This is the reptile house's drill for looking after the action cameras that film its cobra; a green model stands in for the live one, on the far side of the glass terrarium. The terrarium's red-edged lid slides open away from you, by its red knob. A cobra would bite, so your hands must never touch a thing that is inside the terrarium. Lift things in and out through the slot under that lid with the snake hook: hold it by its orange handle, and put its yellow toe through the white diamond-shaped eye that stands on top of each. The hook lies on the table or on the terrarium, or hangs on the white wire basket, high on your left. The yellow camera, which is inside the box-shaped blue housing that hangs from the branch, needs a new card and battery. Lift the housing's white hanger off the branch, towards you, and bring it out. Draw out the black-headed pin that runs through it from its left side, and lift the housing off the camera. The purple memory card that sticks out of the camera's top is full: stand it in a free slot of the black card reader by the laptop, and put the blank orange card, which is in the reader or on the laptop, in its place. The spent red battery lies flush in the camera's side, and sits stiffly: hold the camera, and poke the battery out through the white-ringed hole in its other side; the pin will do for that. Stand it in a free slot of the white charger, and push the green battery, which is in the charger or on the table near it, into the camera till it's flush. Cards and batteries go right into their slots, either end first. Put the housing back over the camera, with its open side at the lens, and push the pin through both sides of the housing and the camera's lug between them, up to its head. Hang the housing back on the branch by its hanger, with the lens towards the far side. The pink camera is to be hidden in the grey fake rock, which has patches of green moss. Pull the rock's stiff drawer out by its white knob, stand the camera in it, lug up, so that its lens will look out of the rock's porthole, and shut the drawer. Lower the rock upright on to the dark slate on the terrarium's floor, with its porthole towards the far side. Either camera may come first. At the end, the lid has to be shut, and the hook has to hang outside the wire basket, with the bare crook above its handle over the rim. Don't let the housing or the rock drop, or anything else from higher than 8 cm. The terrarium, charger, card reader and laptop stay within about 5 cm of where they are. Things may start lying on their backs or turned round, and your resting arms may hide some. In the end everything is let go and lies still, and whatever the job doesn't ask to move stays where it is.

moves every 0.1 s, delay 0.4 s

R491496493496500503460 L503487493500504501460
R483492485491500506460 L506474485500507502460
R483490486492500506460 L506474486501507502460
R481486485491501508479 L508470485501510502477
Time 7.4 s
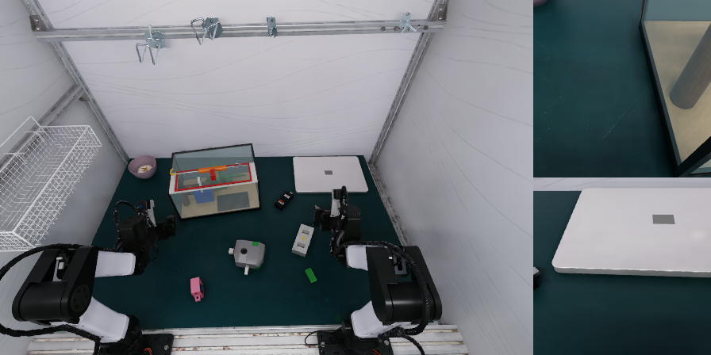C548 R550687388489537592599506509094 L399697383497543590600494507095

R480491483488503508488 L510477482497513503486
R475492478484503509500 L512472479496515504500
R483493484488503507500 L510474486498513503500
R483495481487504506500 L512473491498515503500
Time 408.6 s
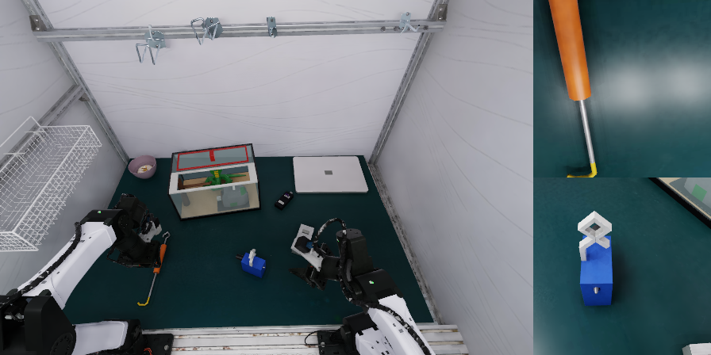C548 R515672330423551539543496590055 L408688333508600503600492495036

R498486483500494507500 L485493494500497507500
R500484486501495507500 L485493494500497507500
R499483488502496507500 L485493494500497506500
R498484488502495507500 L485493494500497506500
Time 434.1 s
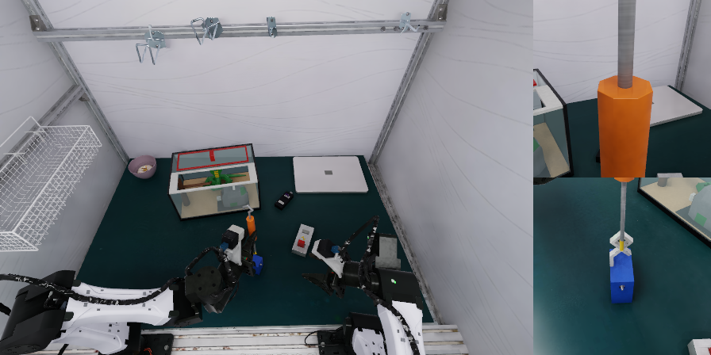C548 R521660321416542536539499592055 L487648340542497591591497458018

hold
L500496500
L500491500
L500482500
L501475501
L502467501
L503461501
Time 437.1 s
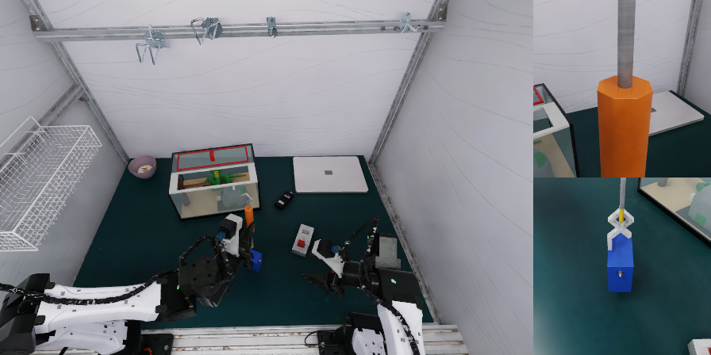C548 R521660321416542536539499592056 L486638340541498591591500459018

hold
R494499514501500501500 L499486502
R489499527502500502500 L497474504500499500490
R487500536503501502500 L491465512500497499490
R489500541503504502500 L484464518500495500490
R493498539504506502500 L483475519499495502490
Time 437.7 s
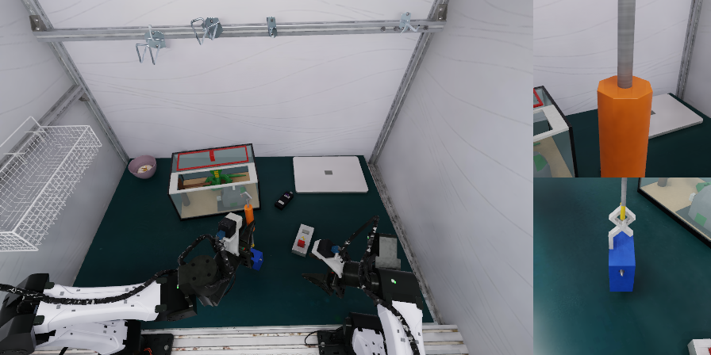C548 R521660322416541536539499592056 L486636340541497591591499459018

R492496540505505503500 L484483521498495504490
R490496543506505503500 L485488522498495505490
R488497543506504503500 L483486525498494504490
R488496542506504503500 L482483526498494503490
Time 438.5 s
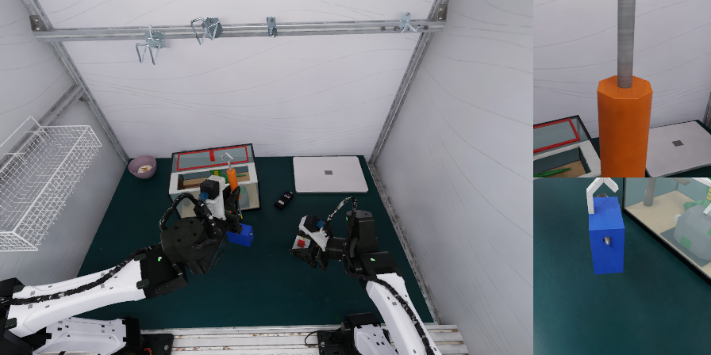C548 R514660339414536536538501592056 L478617352531495595595497469018

R489494532507502504500 L488490529497495504490
R489492533507502505500 L488492530497495504490
R489490531508502505500 L489493529497495504490
R489487533508502505500 L488494530497495503490
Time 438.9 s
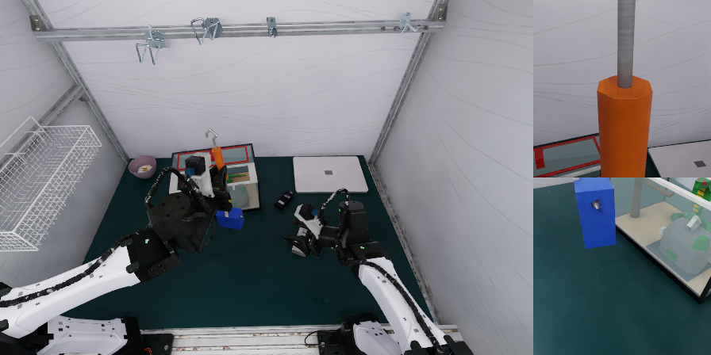C548 R510661349413532538540501592056 L469607361521494597597495478018

R489484534509501505500 L487493532497495503490
R489483534509501505500 L488494531497495503490
R488482534509501506500 L486495533497494503490
R486482533509500507500 L486496534497494503490
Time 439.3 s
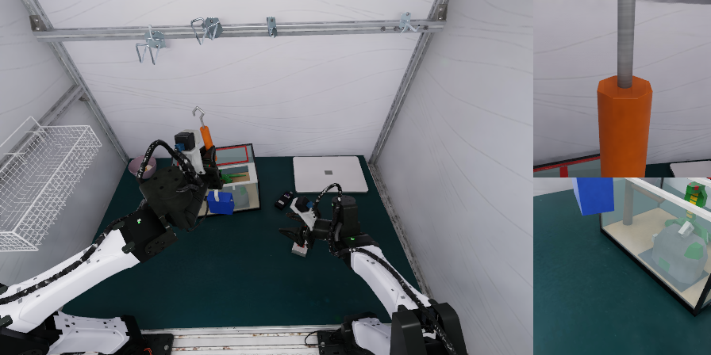C548 R507663357412528538540502592056 L462600371514494599599496486018

R486482531509500507500 L486498533497494502490
R486482532509499507500 L485501535497493502490
R486482533509499508500 L484503536497493502490
R486482530509498508500 L487504533497494502490
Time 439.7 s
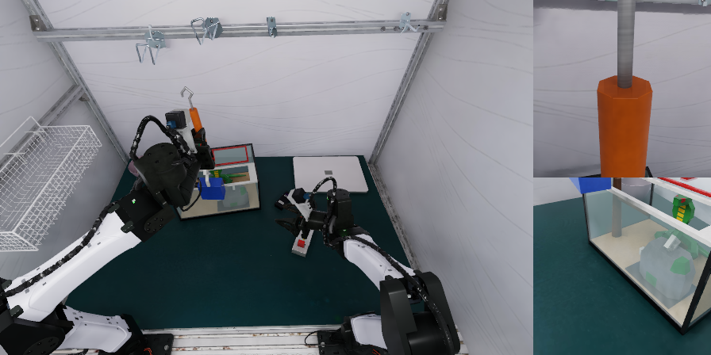C548 R505663366411524539541502591056 L455594380505494600600496495018

R485483532508498509500 L486507533497494502490
R483482534508497509500 L487508532497494501490
R486482528508498508500 L492508525498496501490
R487484525507498507500 L493513523498497501490
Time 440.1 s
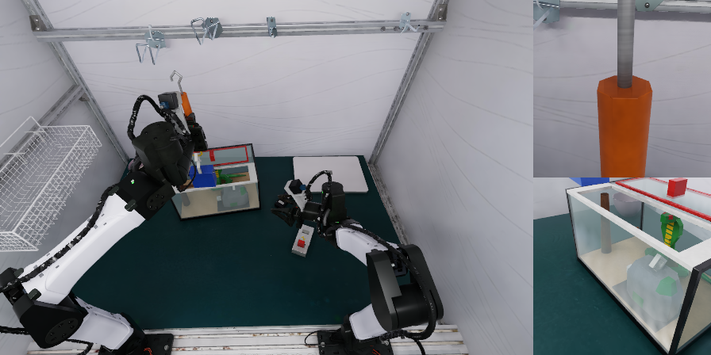C548 R502663375410518539540502592056 L448591391496495600600497504018

R488485521507498507500 L495515520498498501490
R487486523507498507500 L495514521498497501490
R488488521506498506500 L495513520499497500490
R491489514505499505500 L499510515
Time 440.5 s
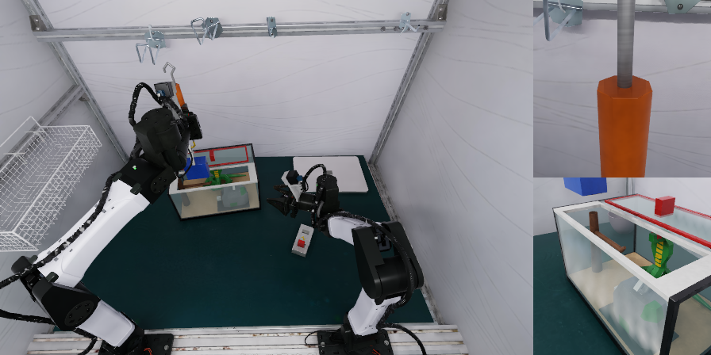C548 R499662384408511538538503592056 L442590399489496599599498511018

R493488508505499503500 L501509510
R495490504504500502500 L502509507
R495492504504500502500 L503512507
R495493504503500501500 L503517507
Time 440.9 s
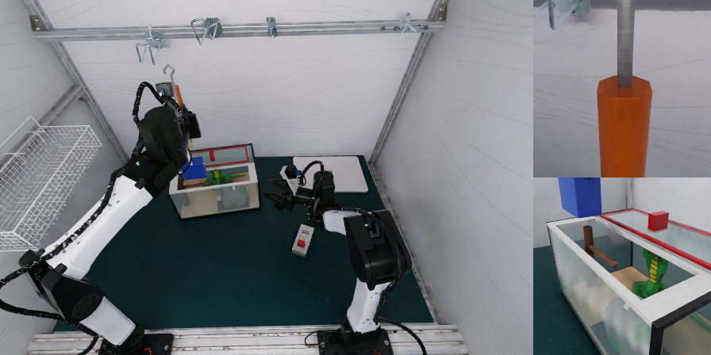C548 R496662390407505536536502593056 L439594404485498599599499515018

R495494504503500501500 L502519507
R496495504 L502517505
R496495504 L501511504
R496496504 L501506503
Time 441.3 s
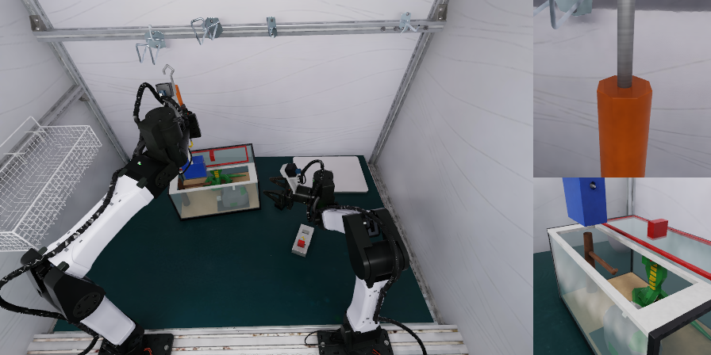C548 R496660391407503536536502593056 L439595405485497599599499515018

R496496505 L500502502
R496495505 L500502501
R496495505 L500503501
R496496505 L500503501
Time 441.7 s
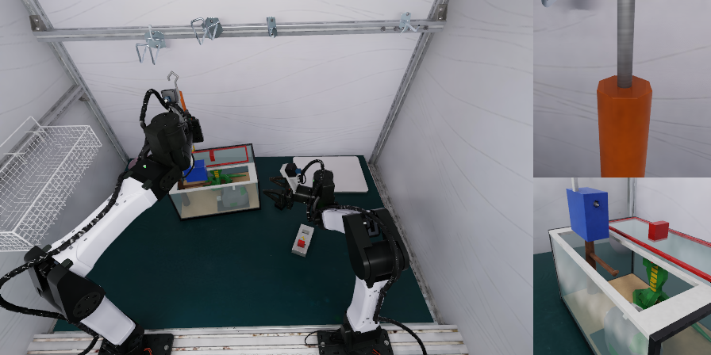C548 R496660391406503535535502594056 L440599406485499599599500515018

R496496504 L500503501
R496496504 L500504501
R496496504 L500504501
R496496504 L500504501
R496496504 L500504501
R497497505 L500504501
R498498504 L500503501
R500499503
R500499503 L499498500
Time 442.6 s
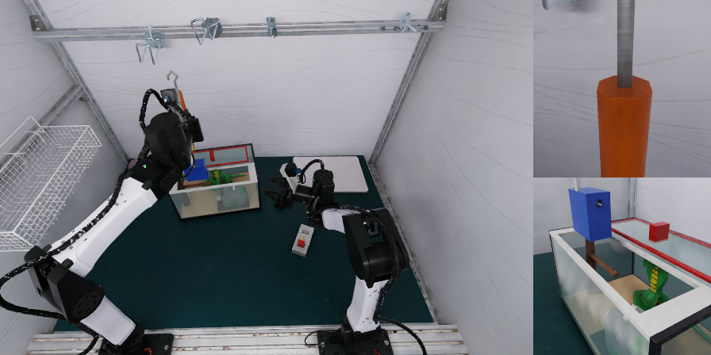C548 R495660391406502535535501594056 L440599406485498599599499515018

R500499502
R500499502
R500500502
R500500502
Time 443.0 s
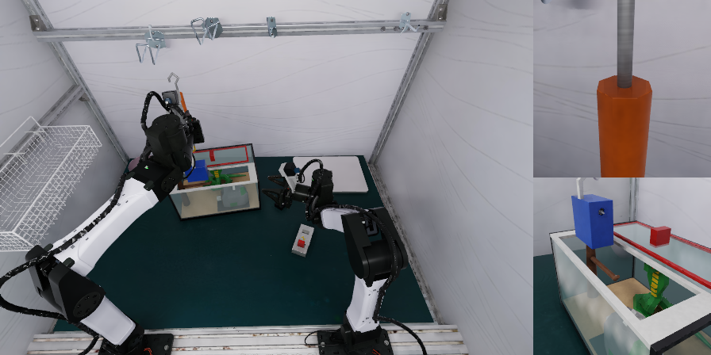C548 R495659391406502534534500594056 L440600406485498599599499515018

R500500502
R500500502
R500500502
R500500502
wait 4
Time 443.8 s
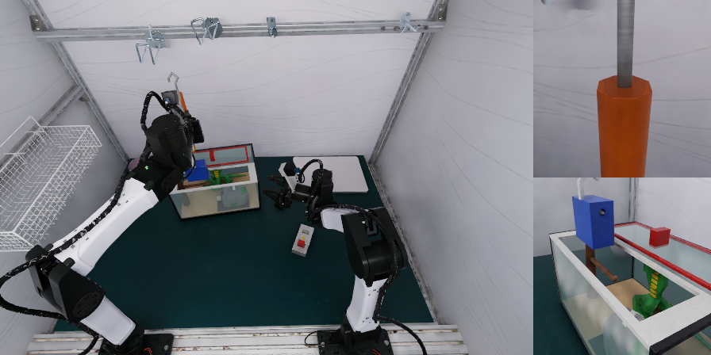C548 R495659391406501535535500594056 L440600406485498599599499515018

hold
hold
L500508498
L500517497
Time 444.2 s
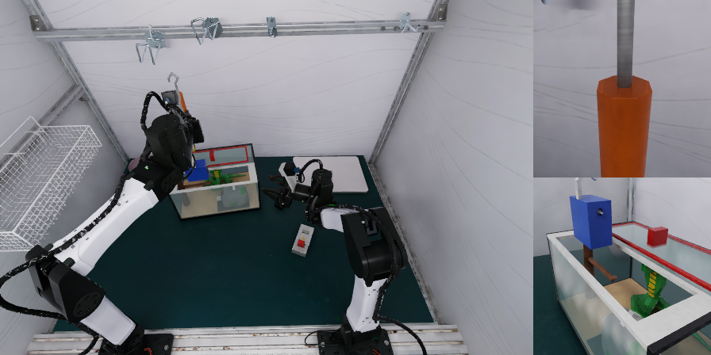C548 R495659392406501535535500594056 L440600406485498599599499515018

L500525496
L501527497501499500490
L502528497
L502528496503499499490
L500527496503499498490
L500526496504499498490
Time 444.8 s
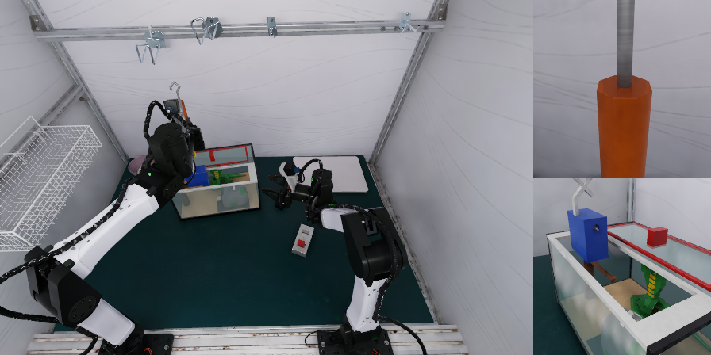C548 R495659392406501535535500594056 L439607405485499599599500515018

L498523497504499498490
L498520497504499498490
L498513498504499498490
L499509498504499498490
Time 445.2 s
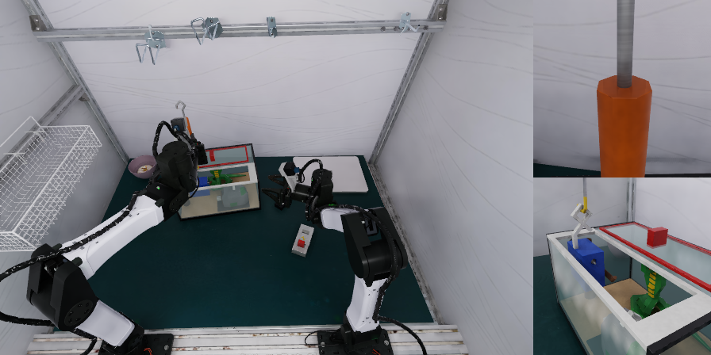C548 R495659392406501535535500594056 L439619405485501599599501515018

L499507499504499498490
L500508500503499499490
L500509500
L500507501
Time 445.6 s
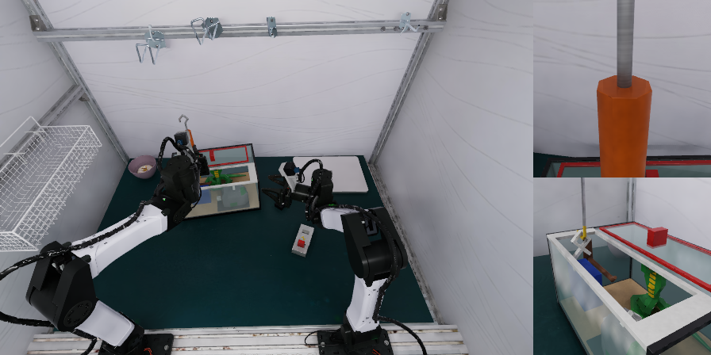C548 R495659392406501535535500594056 L438630404485500599599501515018

L500509502
L500510503
L500513504
L501515504
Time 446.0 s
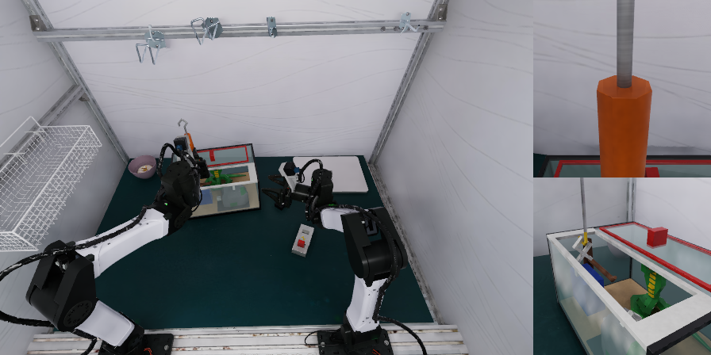C548 R495659392406501535535500594056 L438632403485498599599499515018

L501514504
L501513505
L501512505
L501512505
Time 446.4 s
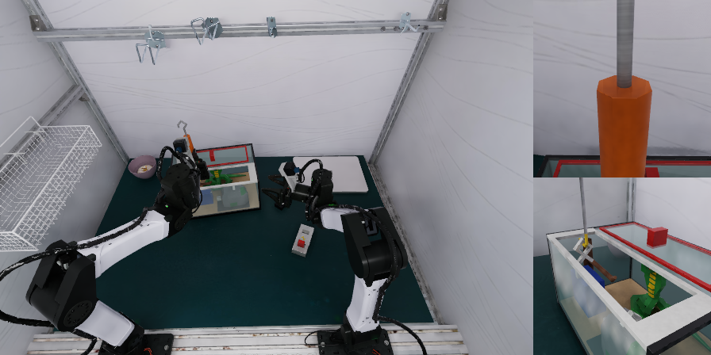C548 R495659392406501535535500594056 L438633403485496599599498515018

L501513505498499502490
L501513505497499502490
L501513505497499502490
L502513506497499502490
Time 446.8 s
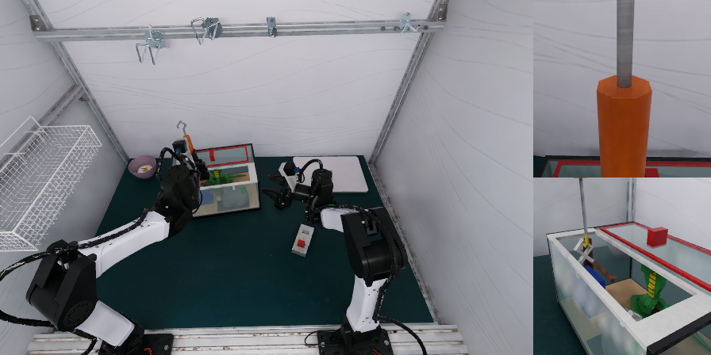C548 R495659392406501535535500594056 L437633403485495599599497515018

L502513505497499502490
L502513505497499502490
L502513505497499502490
L502513505497499502490
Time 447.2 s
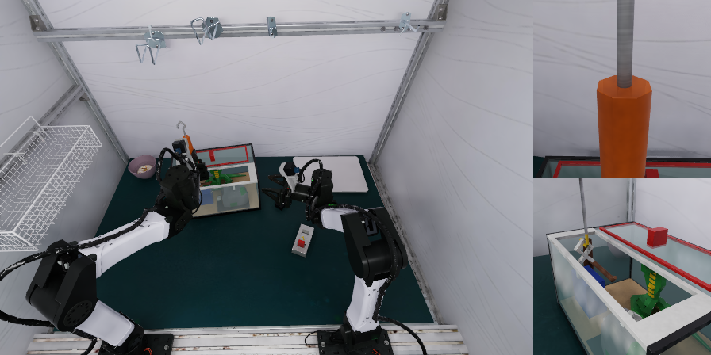C548 R495659392406501535535500594056 L437633403485495599599497515018

L502513506497499502490
L502512505497499502490
L501508503
L500504502
L500503501
L500503501
L500503501
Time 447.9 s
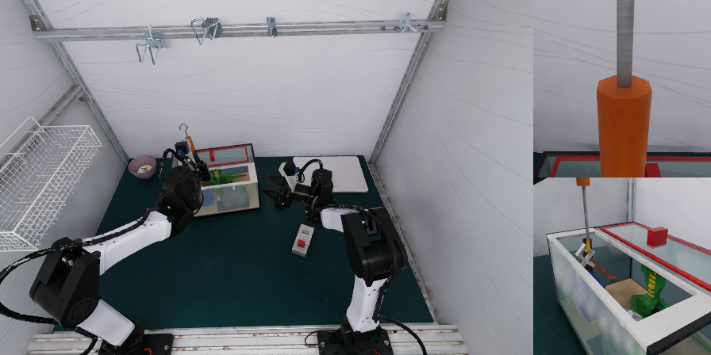C548 R495659392406501535535500594056 L438635404485497599599498515018

L500503501
L500503501
L500503501
L500502501
L500503501
L500502501
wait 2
L500494507501500499490
L500487512503500499490
L500486516503500499490
L499485516503500498490
L499488515503501499490
L500491515
L500492515502502499490
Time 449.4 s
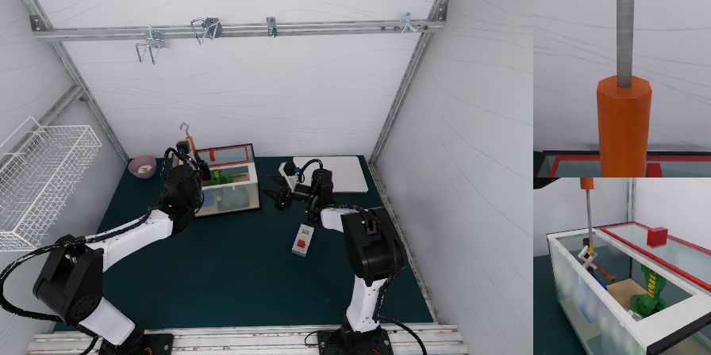C548 R495659392406501535535500594056 L438636406484497599599498516018

L501491515502503499490
L503489511502503499490
L504489507502503499490
L505490503502503499490
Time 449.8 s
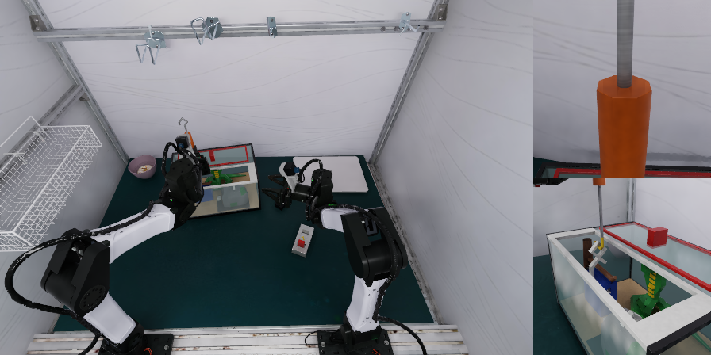C548 R495659392406501535535500594056 L436635410482497598598498518018

L504492502502503499490
L504492502
L503495502501502500490
L502498501
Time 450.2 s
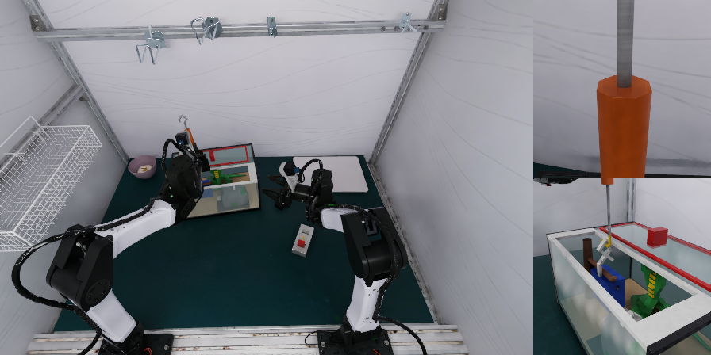C548 R495659392406501535535500594056 L435635413483496598598497517018

L502501501500502500490
L501504500499502501490
L501507500
L501507500
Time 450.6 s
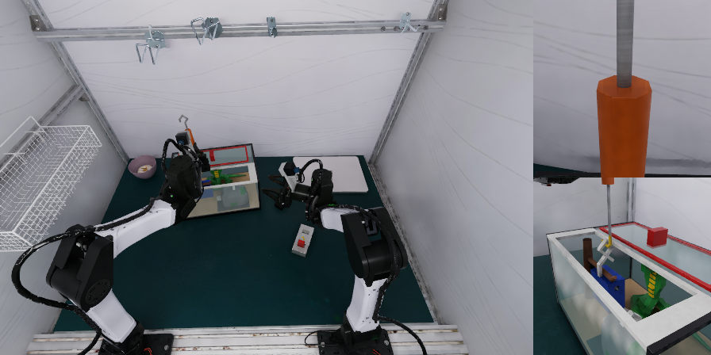C548 R495659392406501535535500594056 L436635413483496599599497517018

L501505500
L502502500
L502501500
L502501500
L502501500
hold
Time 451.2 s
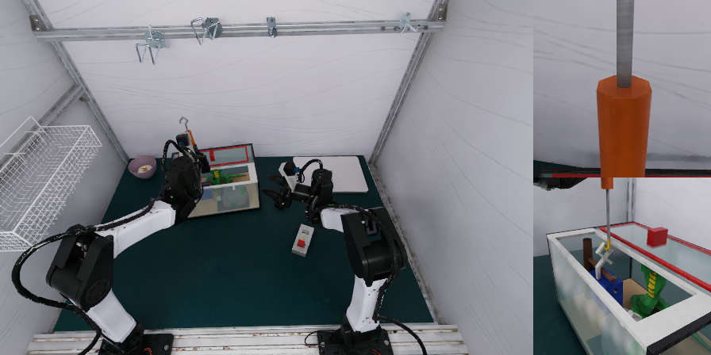C548 R495659392406501535535500594056 L436637413484497599599498516018

hold
hold
hold
hold
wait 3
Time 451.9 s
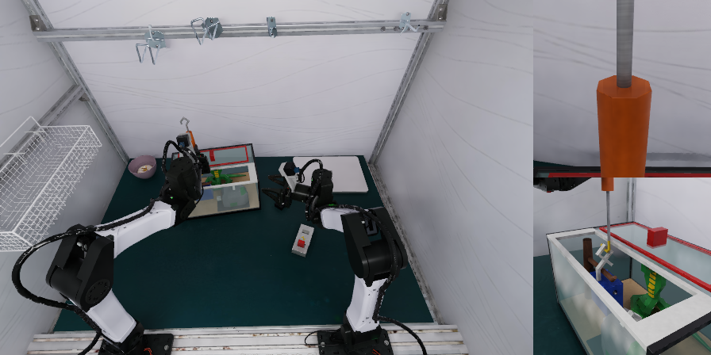C548 R495659392406501535535500594056 L436637413485497599599498515018

L500504500
L500508499
L501511499
L501511500
L501509500
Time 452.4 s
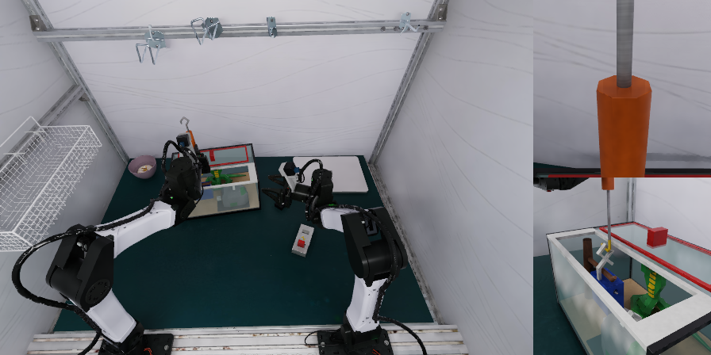C548 R495659392406501535535500594056 L436637413485497599599498515018

L501507500
L501509500
L502510500
L502510500
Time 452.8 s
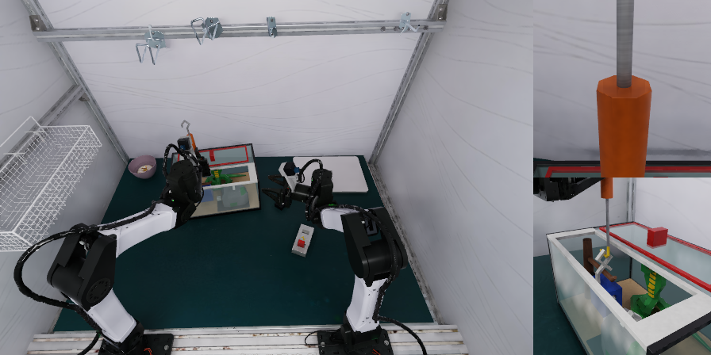C548 R495659392406501535535500594056 L436640413485497599599499515018

L502510500
L502510500497500501490
L502510501497500501490
L502509501497500501490
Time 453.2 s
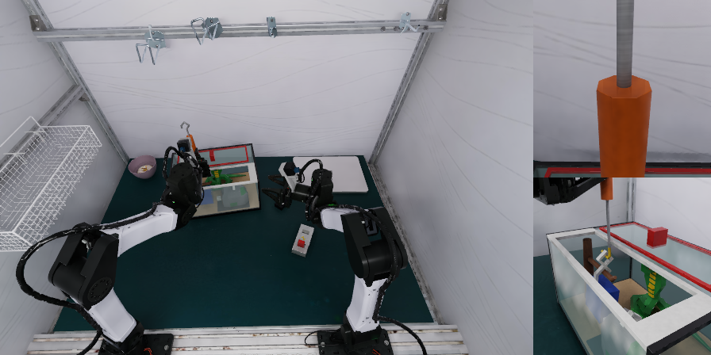C548 R495659392406501535535500594056 L436640413485495599599498515018

L502509501496500501490
L502509500496500501490
L502509500497500501490
L502509500497500501490
L502509501496500501490
L501509501496500501490
L501509500497500501490
L502509500497500501490
L502509500497500501490
L502509500496500501490
L502509501497500501490
L502509501497500501490
L501508501497500501490
L501508502496500501490
L501508502497500501490
L501508502497500501490
L501508502497500501490
L501507502497500501490
L501507502497500500490
L501506502497500500490
L501506502497500500490
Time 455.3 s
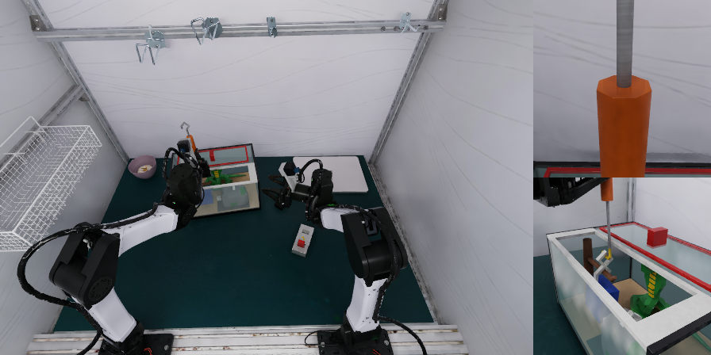C548 R495659392406501535535500594056 L436641413485494599599497515018

L501506502497500501490
L501506502497500501490
L501505502497500501490
L501505501
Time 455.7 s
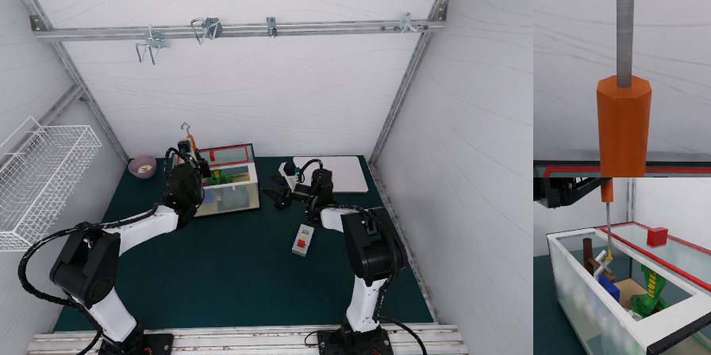C548 R495659392406501535535500594056 L436641413485495599599497515018

L501505501
L501505501
L501505501
L501505501
L501505501
L501505501
L501504501
L501502501
hold
L500498501
L500498501
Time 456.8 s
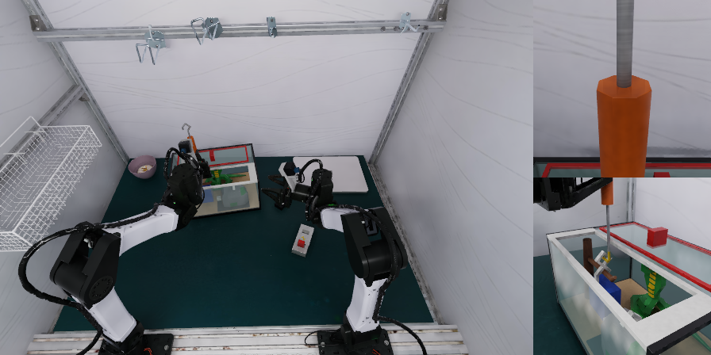C548 R495659392406501535535500594056 L436642413485496599599499515018

L500498500
hold
hold
hold
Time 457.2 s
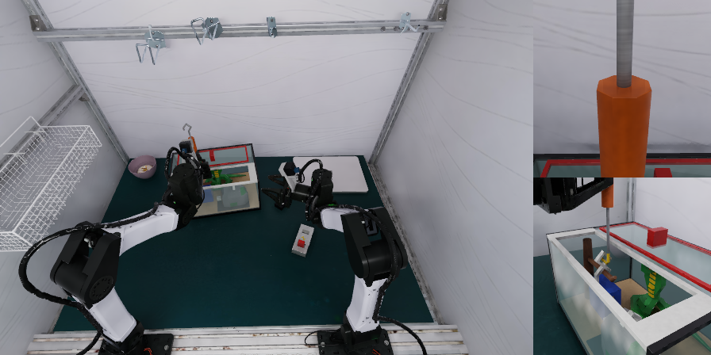C548 R495659392406501535535500594056 L436643413485498599599499515018

L500498500
L500498500
L500498499
L499497497
L499498497
L499498497
L499498498
L498498498
L498498498
L499498497
L499497497
L499497497
L498498498
L499498498
L499498497
L499498497
L498498498
L498498498
L499498497
L499498497
L499498497
L498498498
L498498498
L499498498
L499498497
L503498497
L506498497
L508500498
L510501499
L512501501
L512501502
L511501502
L509500502
L508499502
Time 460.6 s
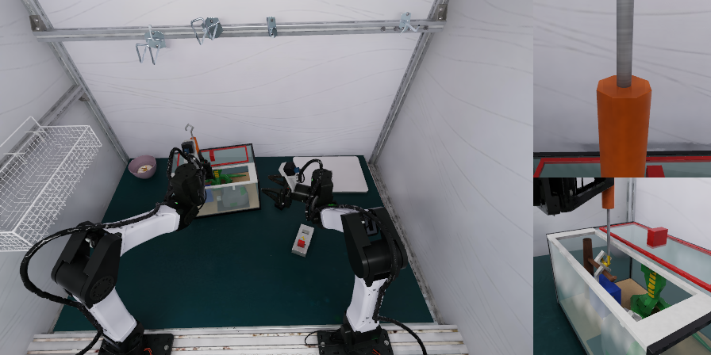C548 R495659392406501535535500594056 L438643413486498599599499514018

L508498501
L508499501
L505499501
L502500501
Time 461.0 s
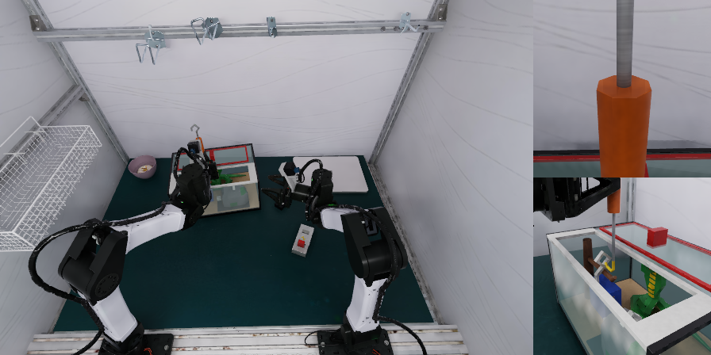C548 R495659392406501535535500594056 L442644413487498599599499513018

hold
hold
hold
hold
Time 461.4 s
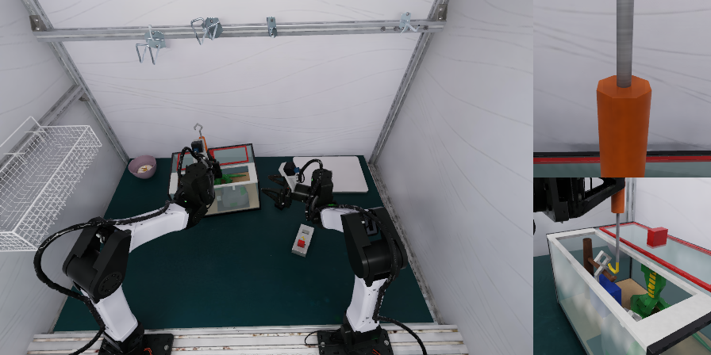C548 R495659392406501535535500594056 L445643414486497599599499514018

hold
hold
hold
hold
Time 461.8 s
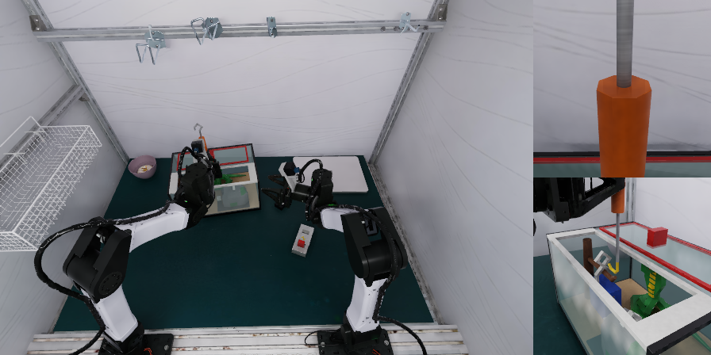C548 R495659392406501535535500594056 L444644414486497599599499514018

hold
hold
L500486499
L500473499
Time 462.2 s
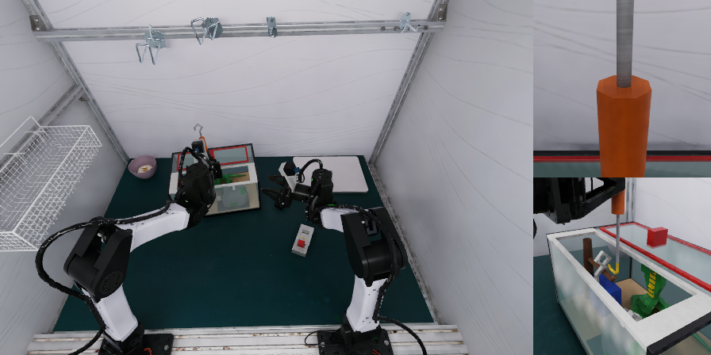C548 R495659392406501535535500594056 L444644414485498599599499515018

L500461499
L499454497
L497463494
L492461490
L488461489498499500490
L488466490
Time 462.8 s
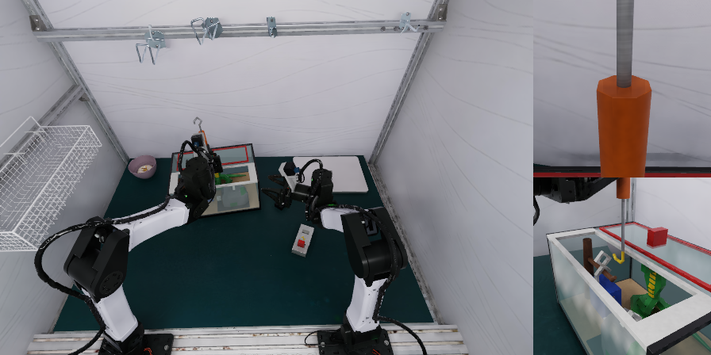C548 R495659392406501535535500594056 L445639415485496599599498515018

L477477486499497499490
L466492481498496498490
L457503479498494497490
L453509479498493496490
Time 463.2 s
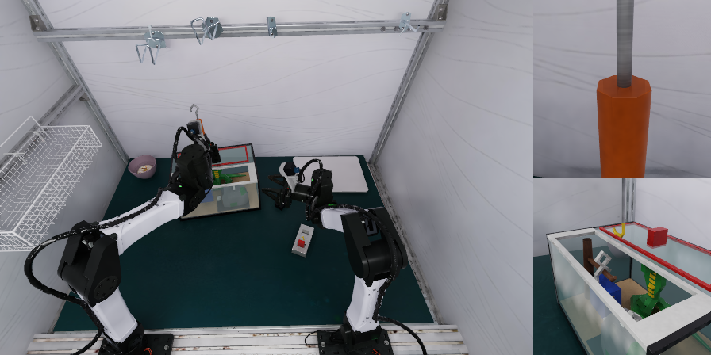C548 R495659392406501535535500594056 L445626415485496599599498515018

L455509480499493496490
L457508479500493496490
L456505479501493495490
L455502478502493494490
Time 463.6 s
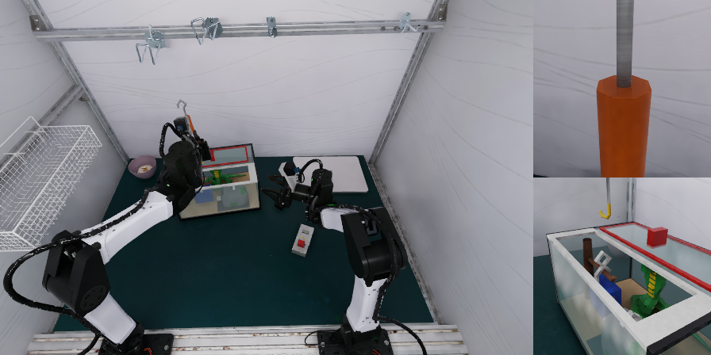C548 R495659392406501535535500594056 L437622411481496598598496519018

L455501477503493494490
L456502477503493494490
R507501490498505498500 L457504477503494494490
R514502481496510496500 L457504478503494494490
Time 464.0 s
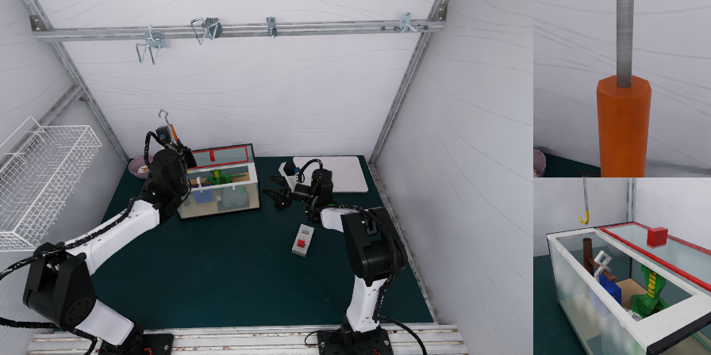C548 R495659392406501535535500594056 L424626406473499596596494526018

R521502469494515493500 L459505479503495495490
R525497463494518491500 L463504480503496495490
R521496472496515492500 L474503484502498496490
R522504472494516492500 L476504484502498496490
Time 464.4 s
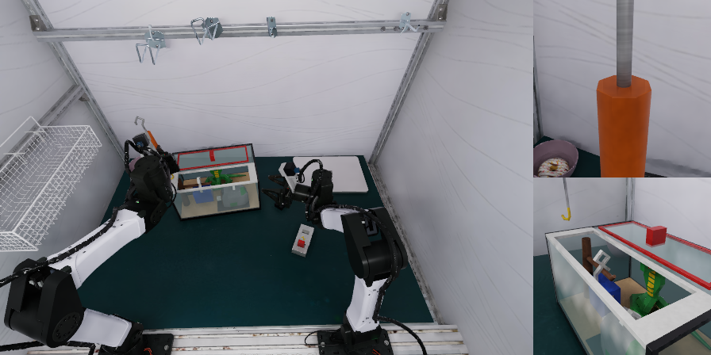C548 R495660391407503537537501593056 L410628401464499593593489535018

R524514472490518491500 L474505484502498496490
R522518473490516491500 L476507485501499497490
R524512471491517491500 L474506484501498496490
R526513470490518490500 L473505483502498496490
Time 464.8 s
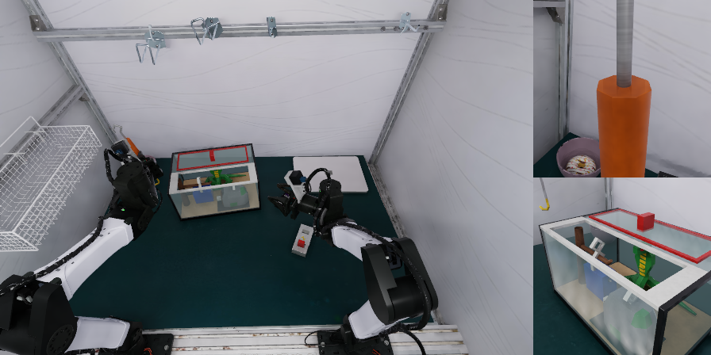C548 R501656380414509550551501586056 L398629396457499590589484542018

R523517472490516491500 L477506484501499496490
R523517473490516491500 L486506488
R523520476489515491500 L497504493
R523522476489515492500 L502505495
